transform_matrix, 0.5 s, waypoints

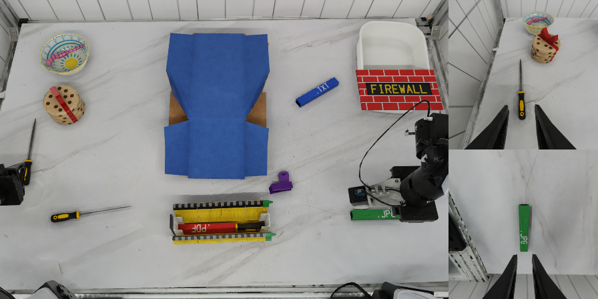R 204 -340 83, 1 -1 -100, 100 1 1, 25. L 291 457 74, 78 2 -62, 2 -100 1, 41. Camera -7 6 846, 40 0 -91, -1 -100 0
right matrix: -0.010 1.000 0.007 0.204 1.000 0.010 -0.009 -0.340 -0.009 0.007 -1.000 0.083; gripper: 0.025
left matrix: 0.622 0.025 0.783 0.291 0.020 -1.000 0.016 0.457 0.783 0.006 -0.622 0.074; gripper: 0.041

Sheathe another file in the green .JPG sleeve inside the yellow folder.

right matrix: -0.012 1.000 -0.001 0.203 1.000 0.012 -0.002 -0.341 -0.002 -0.001 -1.000 0.016; gripper: 0.042
left matrix: 0.615 0.079 0.785 0.306 0.049 -0.997 0.062 0.460 0.787 0.000 -0.616 0.022; gripper: 0.042
